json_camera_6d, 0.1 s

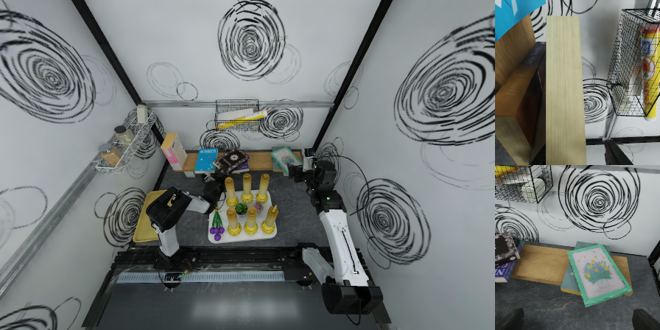R 234 -7 700, -17 -51 84, 98 -14 12, 90. L -133 27 891, 20 -77 60, -1 -61 -79, 42. Camera 885, 0 -63 -78
{"right": {"position": [0.234, -0.007, 0.700], "rotation": [-0.055, -0.848, -0.527, 0.983, -0.138, 0.119], "gripper": 0.090}, "left": {"position": [-0.133, 0.027, 0.891], "rotation": [-0.979, -0.154, 0.131, -0.008, -0.614, -0.789], "gripper": 0.042}}

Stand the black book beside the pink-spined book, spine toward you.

{"right": {"position": [0.234, -0.006, 0.700], "rotation": [-0.055, -0.849, -0.526, 0.983, -0.138, 0.120], "gripper": 0.090}, "left": {"position": [-0.133, 0.035, 0.900], "rotation": [-0.981, -0.150, 0.120, 0.002, -0.634, -0.773], "gripper": 0.009}}
